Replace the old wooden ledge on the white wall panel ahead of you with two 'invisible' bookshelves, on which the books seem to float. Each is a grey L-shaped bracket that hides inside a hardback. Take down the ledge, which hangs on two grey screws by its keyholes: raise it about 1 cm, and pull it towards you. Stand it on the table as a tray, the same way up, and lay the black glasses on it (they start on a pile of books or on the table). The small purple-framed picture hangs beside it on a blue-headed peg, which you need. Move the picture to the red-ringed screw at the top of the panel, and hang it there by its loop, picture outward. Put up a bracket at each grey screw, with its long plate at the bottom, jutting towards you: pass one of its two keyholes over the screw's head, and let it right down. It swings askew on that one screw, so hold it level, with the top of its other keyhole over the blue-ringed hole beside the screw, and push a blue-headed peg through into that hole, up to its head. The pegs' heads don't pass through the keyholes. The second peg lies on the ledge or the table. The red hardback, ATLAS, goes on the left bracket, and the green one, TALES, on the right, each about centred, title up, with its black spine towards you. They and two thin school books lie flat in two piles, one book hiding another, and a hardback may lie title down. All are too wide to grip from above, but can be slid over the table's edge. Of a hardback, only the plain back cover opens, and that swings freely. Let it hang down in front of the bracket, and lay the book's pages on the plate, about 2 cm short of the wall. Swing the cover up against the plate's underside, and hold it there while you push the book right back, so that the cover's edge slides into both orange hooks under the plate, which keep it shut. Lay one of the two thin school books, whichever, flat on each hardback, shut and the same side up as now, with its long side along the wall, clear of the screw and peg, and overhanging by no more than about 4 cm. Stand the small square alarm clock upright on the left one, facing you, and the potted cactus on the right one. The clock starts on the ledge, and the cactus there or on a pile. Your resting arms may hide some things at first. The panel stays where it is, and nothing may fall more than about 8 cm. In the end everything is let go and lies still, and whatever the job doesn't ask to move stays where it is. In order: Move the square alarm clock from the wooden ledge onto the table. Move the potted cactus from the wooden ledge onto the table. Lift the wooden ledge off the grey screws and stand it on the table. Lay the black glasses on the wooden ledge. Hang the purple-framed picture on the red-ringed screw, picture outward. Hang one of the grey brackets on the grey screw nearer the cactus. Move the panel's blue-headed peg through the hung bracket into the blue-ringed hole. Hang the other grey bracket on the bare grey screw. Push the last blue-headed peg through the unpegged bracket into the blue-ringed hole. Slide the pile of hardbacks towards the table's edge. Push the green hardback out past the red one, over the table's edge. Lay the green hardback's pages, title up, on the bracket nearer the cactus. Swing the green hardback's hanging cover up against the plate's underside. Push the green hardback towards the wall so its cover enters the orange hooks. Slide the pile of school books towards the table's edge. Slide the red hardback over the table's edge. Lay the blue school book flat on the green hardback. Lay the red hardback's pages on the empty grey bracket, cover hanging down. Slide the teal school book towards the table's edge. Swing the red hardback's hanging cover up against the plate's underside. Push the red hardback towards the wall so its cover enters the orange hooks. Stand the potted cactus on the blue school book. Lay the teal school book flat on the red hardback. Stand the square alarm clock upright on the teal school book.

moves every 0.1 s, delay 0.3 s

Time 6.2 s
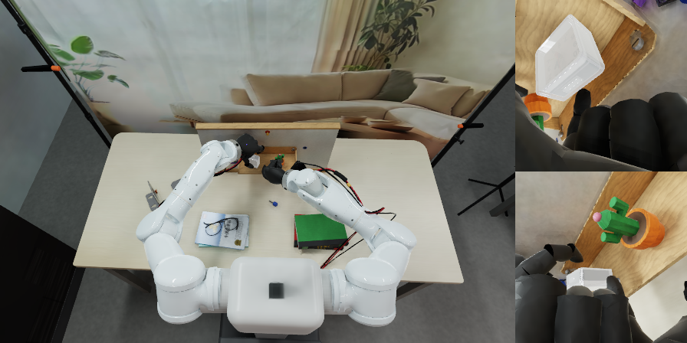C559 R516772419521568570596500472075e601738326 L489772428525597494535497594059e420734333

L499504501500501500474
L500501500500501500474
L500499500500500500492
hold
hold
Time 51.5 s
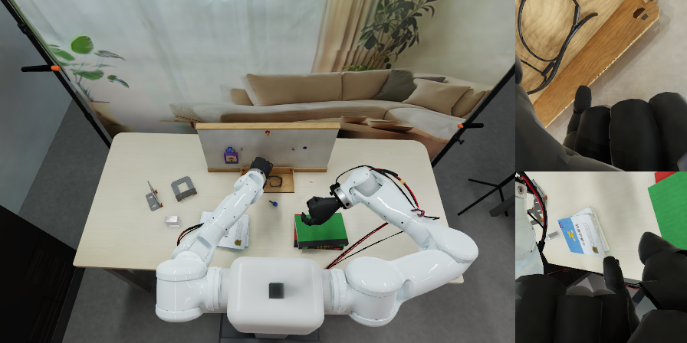C559 R544775367479596517592514537031e627714310 L498801426508598516506483598052e441754320

L492492498510514510506
L490492499510513511506
L491492499509513511507
L491491500509513511505
L491491500510513511506
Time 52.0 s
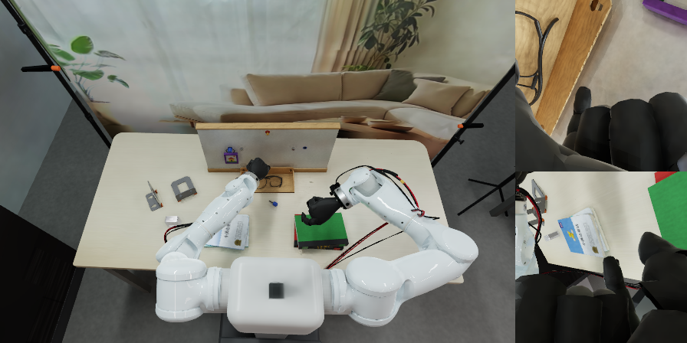C559 R544775367479596517592514537031e627714310 L492798425495594532533471590057e430752318

L491492499510513510505
L490492498509513510506
L490492499509513511500
L491492500510513511505
L491492499509513511500
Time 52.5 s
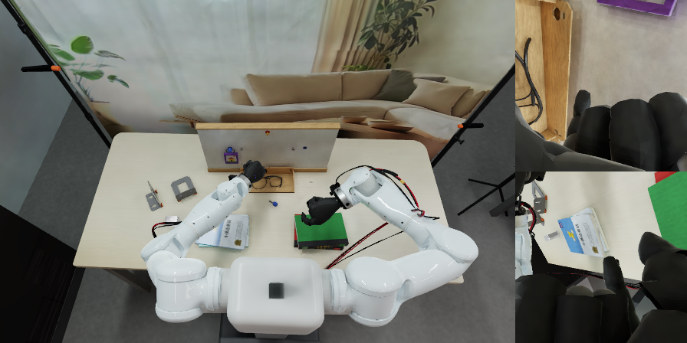C559 R544775367479596517592514537031e627714310 L486794425487585550559466573066e420747318

L490492499509513510506
L490492500510513510505
L489493499510513511506
L489493499509513511505
L489492500509513510500
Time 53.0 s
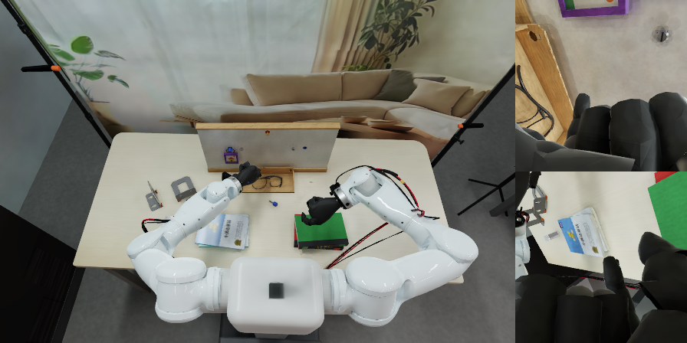C559 R544775367479596517592514537031e627714310 L480790424485572568580469551074e411741318

L489492500510512510500
L487494500509512511500
L488494500509513511500
L487492501510512511500
L486494501509512511500
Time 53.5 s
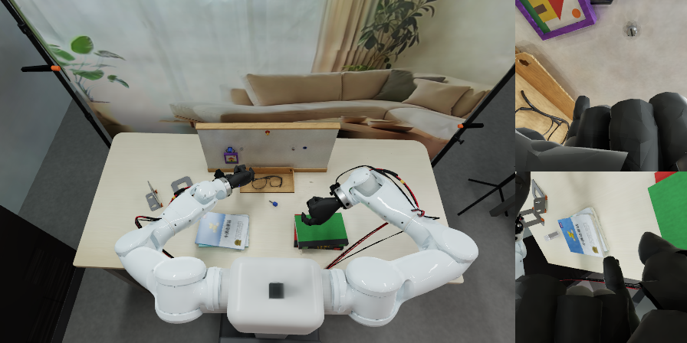C559 R544775367479596517592514537031e627714310 L475786424490556582595480525078e405734317

L487494502509512511500
L486494503509512511500
L491498507505508506500
L495501511502502502500
L499502511
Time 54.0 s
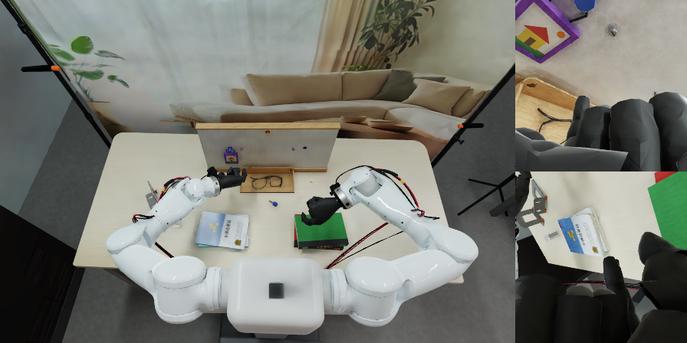C559 R544775367479596517592514537031e627714310 L469782424501540592600497500078e402729318

L500502509501501501500
L499502508
L499502507
L499502507500501501500
L499501506
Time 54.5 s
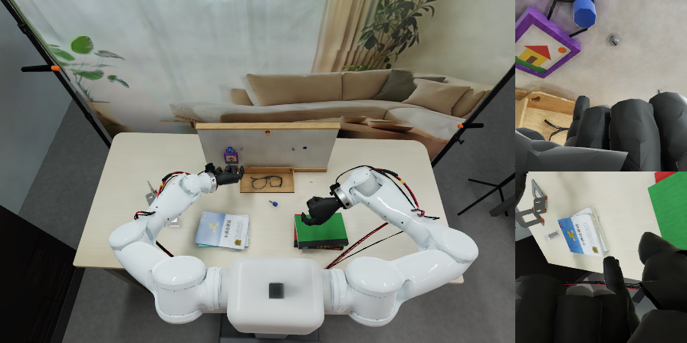C559 R544775367479596517592514537031e627714310 L468782429502538593600499498078e404729321

L499501504
hold
hold
hold
L499503509
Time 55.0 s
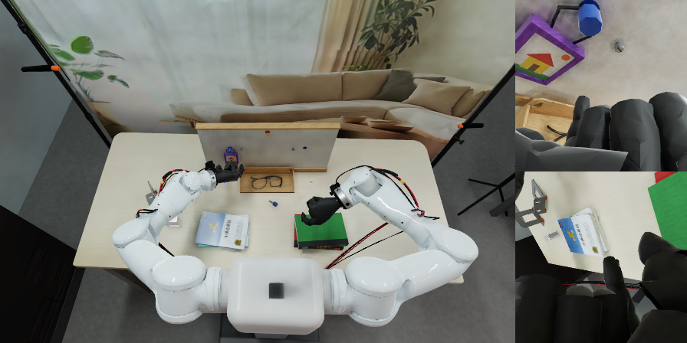C559 R544775367479596517592514537031e627714310 L467783431503538593600499497078e406730323

L498506517
L497504513
L497503510
L499503511
L499503512
L498503511
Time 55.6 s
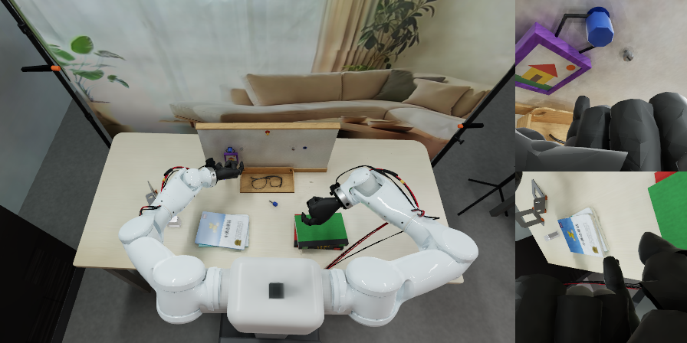C559 R544775367479596517592514537031e627714310 L467785436503538593600499497078e410731327

L498502508
L499500504500500501486
L499500501500500501486
L500500500500500500495
hold
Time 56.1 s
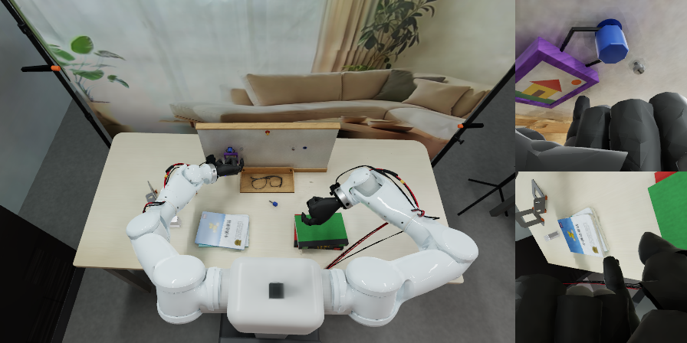C559 R544775367479596517592514537031e627714310 L467785440503538593600500497073e413731330

hold
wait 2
L500501500500500500483
L500501500500500500483
hold
hold
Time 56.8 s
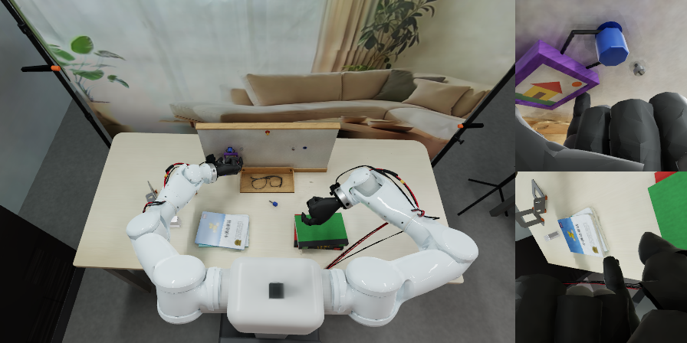C559 R544775367479596517592514537031e627714310 L467785440503538593600500497057e413731330

hold
L500497499500500500506
L500494499
L500492499
L501491500
L500493501
L501495501
